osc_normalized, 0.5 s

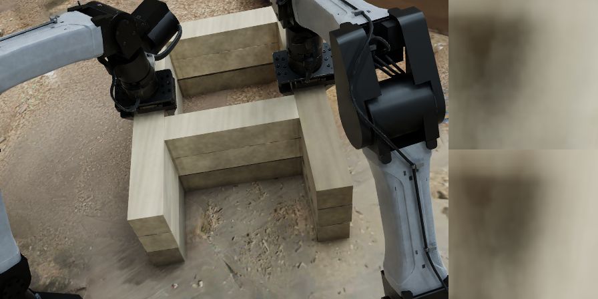R 410 -148 108, 21 4 -98, 21 -98 0, 53. L 358 129 107, 21 5 -98, 21 -98 -1, 55. Camera -252 -202 754, 61 22 -76, 14 -98 -17

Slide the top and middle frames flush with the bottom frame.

[-0.003, 0.000, -0.002, -0.004, 0.004, -0.003, 0.15, 0.004, -0.001, 0.000, -0.001, 0.003, -0.001, 0.16]
